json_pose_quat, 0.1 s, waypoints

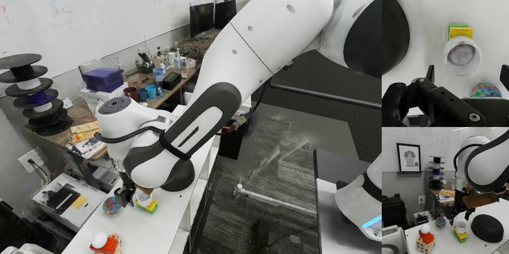R 645 257 87, 2 1 -100, 0 100 1, 84. Camera 356 477 633, 33 -70 -63, -90 -43 0
{"arm": {"position": [0.645, 0.257, 0.087], "rotation": [0.012, -0.002, 1.000, 0.006], "gripper": 0.084}}

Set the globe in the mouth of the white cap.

{"arm": {"position": [0.672, 0.278, 0.107], "rotation": [0.072, -0.001, 0.997, 0.000], "gripper": 0.087}}
